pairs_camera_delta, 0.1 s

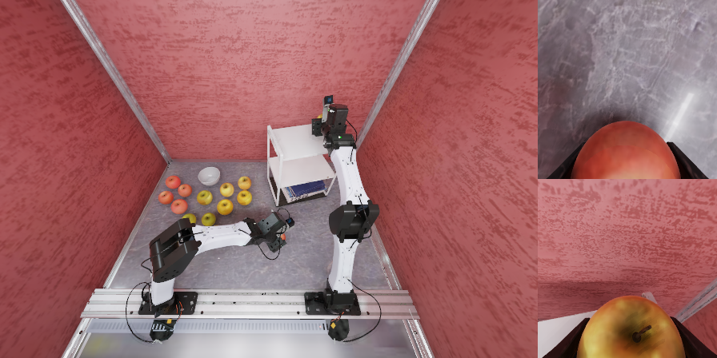R 243 -255 751, 10 -57 82, 98 -7 -17, 73. L 45 269 783, 42 37 83, 49 68 -55, 67. Camera 799, 1 -64 -77

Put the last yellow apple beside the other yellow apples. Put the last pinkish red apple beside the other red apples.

R: position x=-1 y=-6 z=+0 rotation rx=+1.1 ry=-1.3 rz=-1.6 grip=-41 | L: position x=+0 y=-4 z=-1 rotation rx=+0.5 ry=-0.3 rz=-0.4 grip=-40
